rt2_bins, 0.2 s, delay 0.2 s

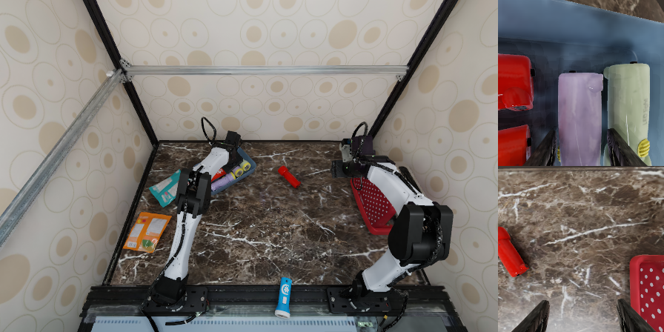R 436 -309 162, 56 1 -83, 2 -100 0, 64. L 571 142 30, 45 -5 -89, 57 -76 33, 46. Camera -124 68 879, 63 -1 -78, 0 -100 1

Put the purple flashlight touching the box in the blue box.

0 129 139 121 130 126 141 80 122 131 141 129 129 127 131
